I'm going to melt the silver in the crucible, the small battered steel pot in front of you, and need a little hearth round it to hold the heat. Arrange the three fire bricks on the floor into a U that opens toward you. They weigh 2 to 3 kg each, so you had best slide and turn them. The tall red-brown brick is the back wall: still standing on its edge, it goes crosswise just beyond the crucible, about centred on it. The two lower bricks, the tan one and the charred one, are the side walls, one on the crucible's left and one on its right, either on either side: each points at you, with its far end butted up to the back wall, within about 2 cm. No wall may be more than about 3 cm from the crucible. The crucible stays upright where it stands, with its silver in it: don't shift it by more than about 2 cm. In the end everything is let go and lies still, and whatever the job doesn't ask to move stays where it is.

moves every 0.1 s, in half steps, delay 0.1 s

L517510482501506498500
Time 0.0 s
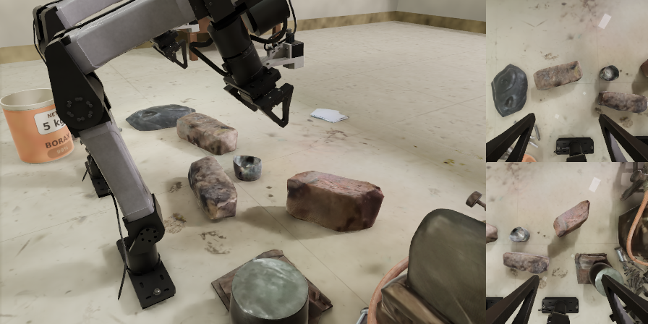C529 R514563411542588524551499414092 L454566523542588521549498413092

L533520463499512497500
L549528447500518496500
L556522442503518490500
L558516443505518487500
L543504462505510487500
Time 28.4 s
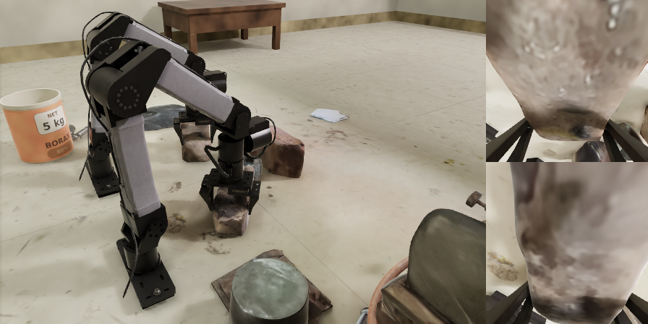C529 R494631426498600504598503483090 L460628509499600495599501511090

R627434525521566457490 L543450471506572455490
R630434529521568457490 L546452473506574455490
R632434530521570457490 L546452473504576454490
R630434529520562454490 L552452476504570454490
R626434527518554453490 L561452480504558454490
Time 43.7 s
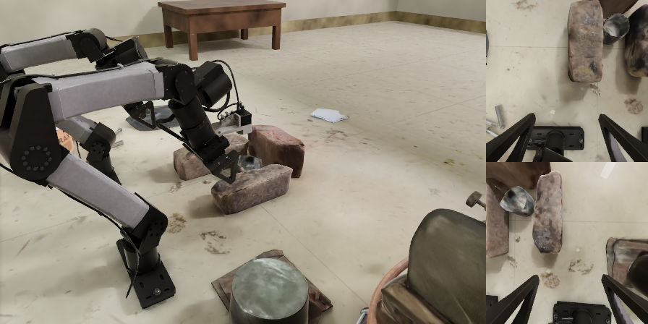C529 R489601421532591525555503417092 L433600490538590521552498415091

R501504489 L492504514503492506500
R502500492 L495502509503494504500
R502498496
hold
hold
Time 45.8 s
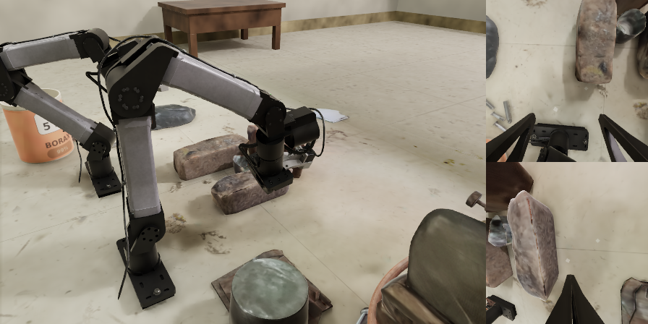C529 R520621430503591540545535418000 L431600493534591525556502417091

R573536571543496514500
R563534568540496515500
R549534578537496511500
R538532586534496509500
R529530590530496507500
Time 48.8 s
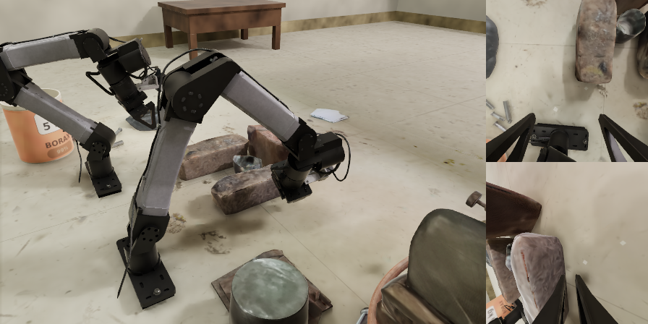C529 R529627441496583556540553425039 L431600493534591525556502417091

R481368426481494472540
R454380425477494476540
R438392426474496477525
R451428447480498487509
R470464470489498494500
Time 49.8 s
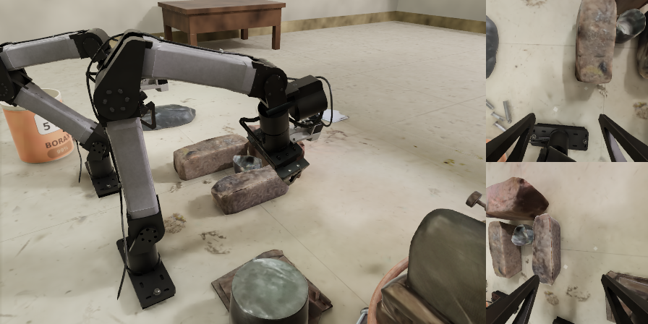C529 R521602426513590542551530420091 L431600493534591525556502417091

hold
R504498502
R504494505
R504492505
R503492506
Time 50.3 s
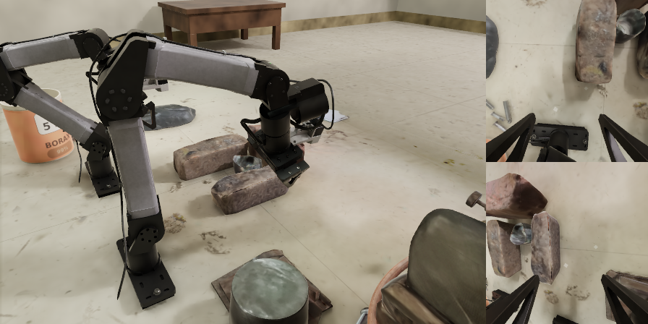C529 R521602426512590542551531420091 L431600493534591525556502417091

R500496504
R500498504
hold
hold
hold
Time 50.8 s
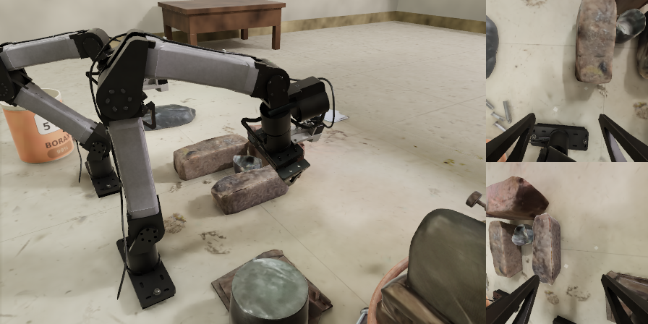C529 R522602426512590543551531420091 L431600493534591525556502417091

hold
hold
R512524511505500507460
R523550521509500514460
R529572534511500517460
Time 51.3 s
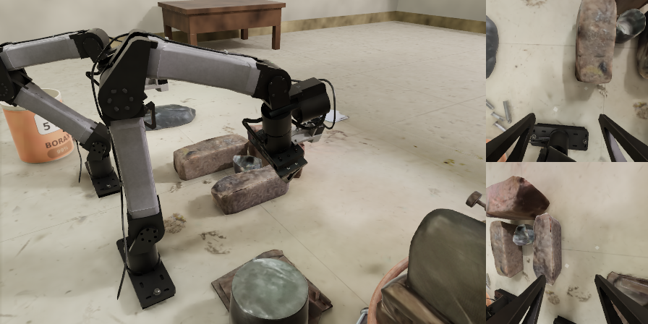C529 R522604427509590543551534420062 L431600493534591525556502417091

R536574540515502515460
R535552537515502506460
R529552543518502505478
R525558550519502508500
R520554547517502507500
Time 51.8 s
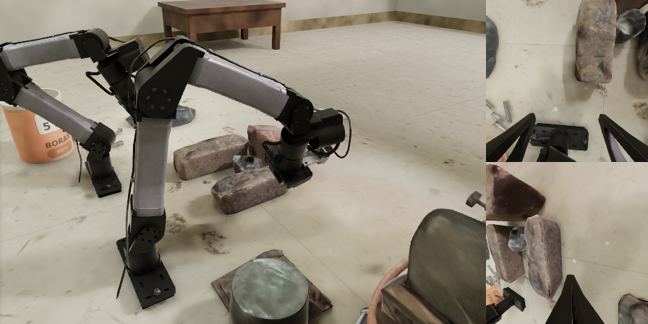C529 R526617432498587549547544423000 L431600493534591525556502417091

R514564551517504511500
R508564557518502512500
R504558552517502511500
R495562556516502513500
R490560565515502510500
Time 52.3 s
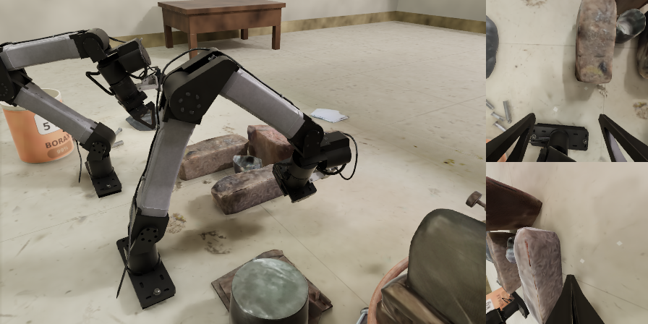C529 R529629440491582556542554427000 L431600493534591525556502417091

R487552559513502509500
R481532549509502505500
R483506536507504499500
R484490534506504497500
R480482537507502495500
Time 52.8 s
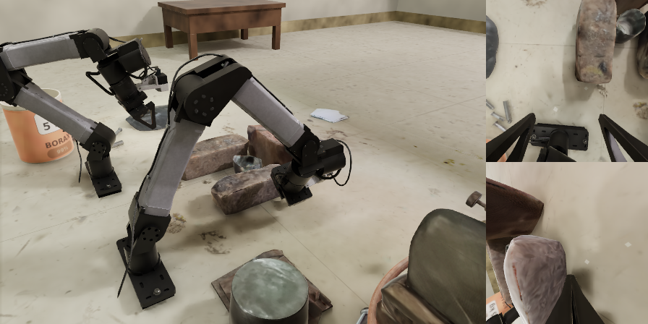C529 R528635448489579560540559430000 L431600493534591525556502417091

R474478536510500499500
R470474534512498502500
R469472533514498503500
R460468540519494508500
R451466549520492509500
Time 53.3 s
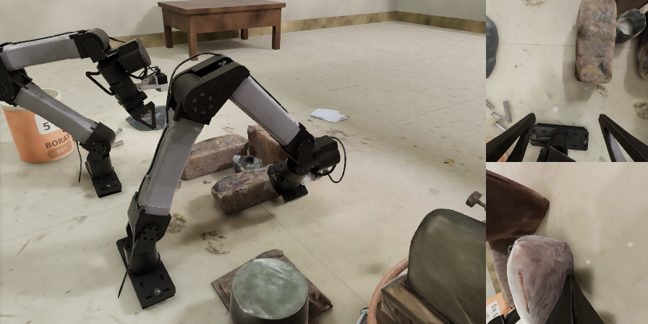C529 R526635451488579561540560430000 L431600493534591525556502417091

R444464558522490510500
R440464565523490508500
R436464572523488508500
R433464578521486507500
R430464580523486508500
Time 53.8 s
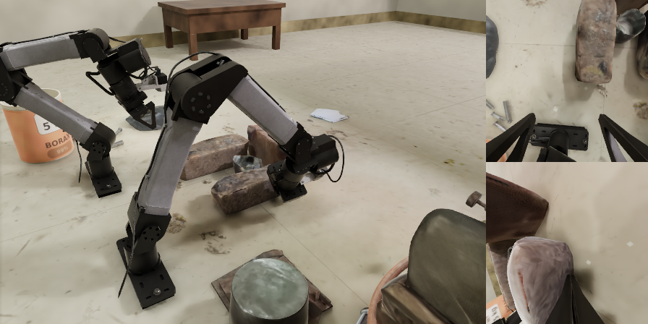C529 R526635452490579560538559429000 L431600493534591525556502417091

R431464578523486508500
R431466574525486509500
R432466568524484511500
R433468562524484511500
R449472541519488510500
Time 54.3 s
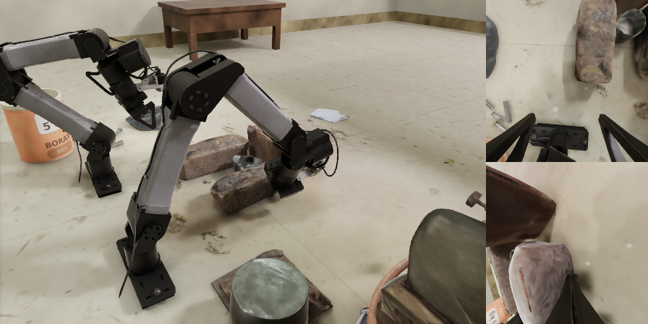C529 R525635455491579560539558429000 L431600493534591525556502417091

R459476526516490509500
R466478516514492508500
R470480513512494507500
R478482507511494506500
R484482500510496503500
R488484496508498502500
R489486494506498501500
R493488492
R496490486503500499500
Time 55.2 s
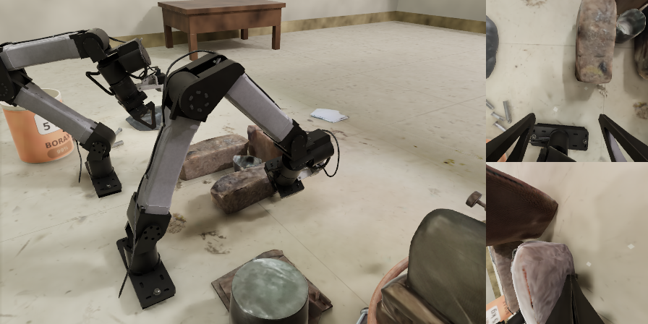C529 R525634455491578562540560431000 L431600493534591525556502417091

R500494484498500499500
R500494484
R498494487
R498494492
R498492495
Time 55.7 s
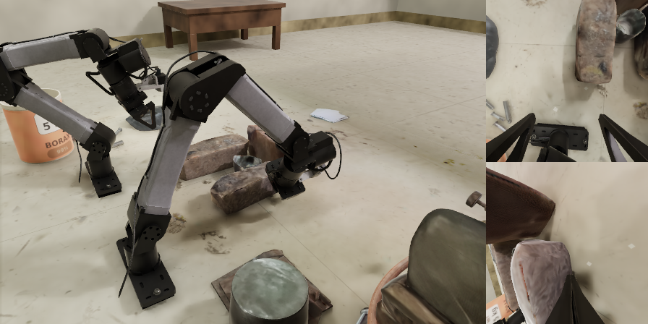C529 R525634453490578562539560430000 L431600493534591525556502417091

R498492495
R500492496
R500492496
R500492496
R501492498
R501492498
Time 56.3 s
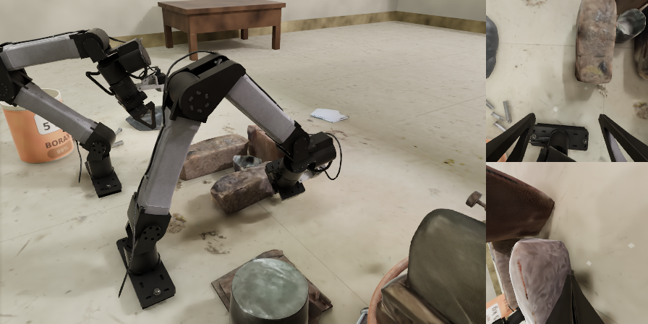C529 R525634453490578562539560430000 L431600493534591525556502417091

R501494498
hold
hold
R499504497
R498504499
R498504499
R498504499
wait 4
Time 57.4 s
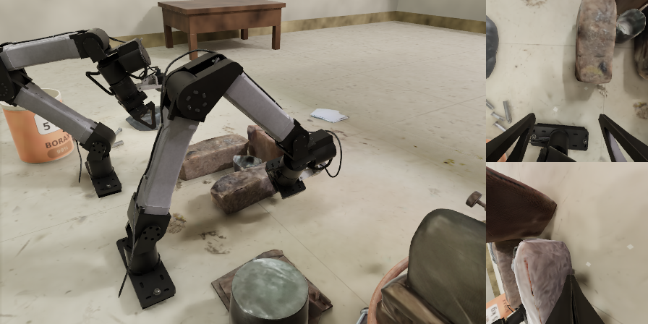C529 R525633453491578562540559430000 L431600493534591525556502417091

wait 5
R505490482497502496500
R513476468496502495500
R518448441491504488540
R517426425485502485540
R508408418481502481540
R498402419477500479540
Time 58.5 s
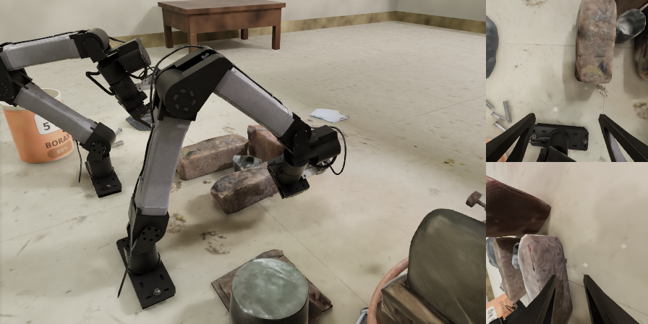C529 R528625442498582557541553426048 L431600493534591525556502417091

R485400422476500478540
R477402424476500478525
R466406425473500479509
R458408425471502478500
R471438448478500486500
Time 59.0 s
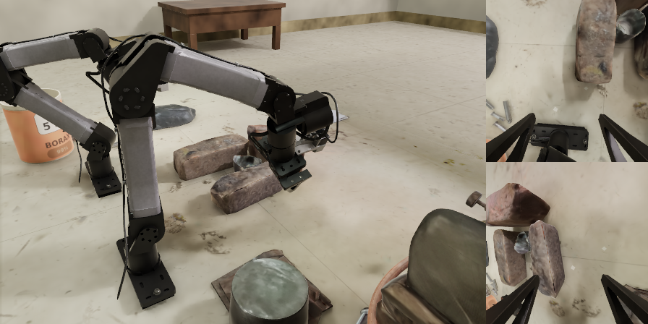C529 R522605428513588546547535419091 L431600493534591525556502417091

R488466468486500492500
R502490483491500500500
R507498490493500501500
R510496494
R513494498
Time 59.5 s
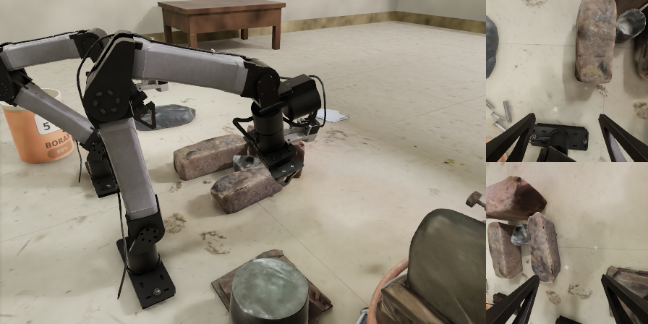C529 R519601425515590541548530417091 L431600493534591525556502417091

R512496499
R509500500
R504504500
hold
hold
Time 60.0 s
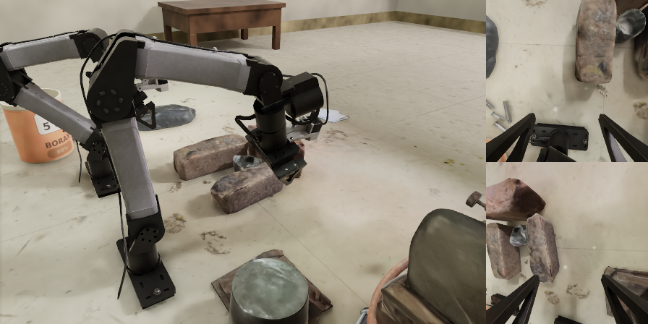C529 R520601424515591540548528417091 L431600493534591525556502417091

hold
hold
hold
hold
hold
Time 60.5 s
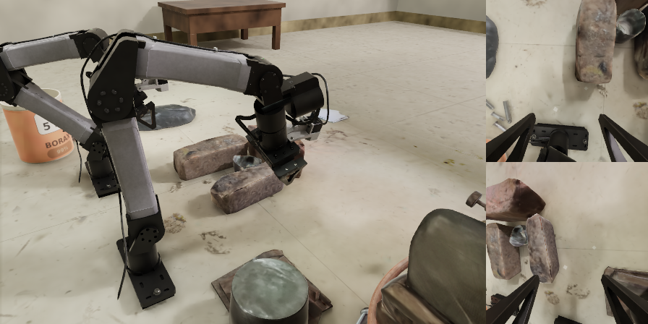C529 R521601425515590540548528417091 L431600493534591525556502417091

hold
hold
hold
hold
hold
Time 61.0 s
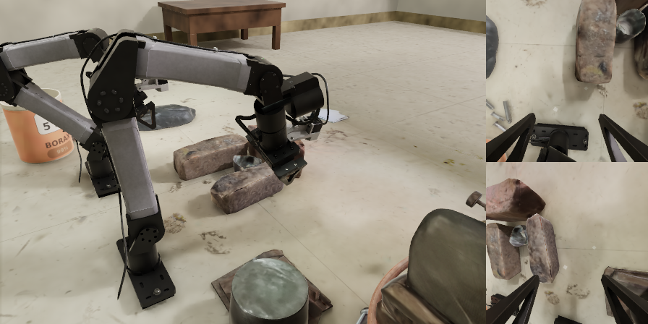C529 R521601425515590540548528417091 L431600493534591525556502417091

hold
hold
hold
hold
hold
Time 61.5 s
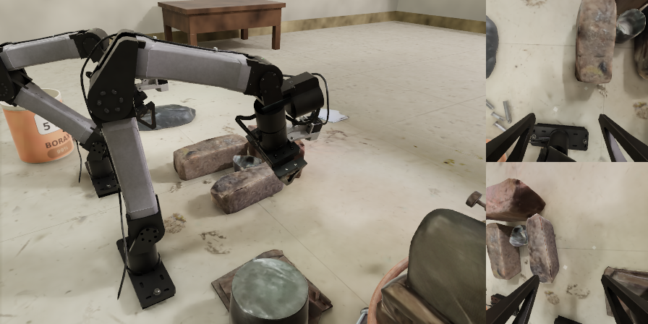C529 R521601425515590540548528417091 L431600493534591525556502417091

done
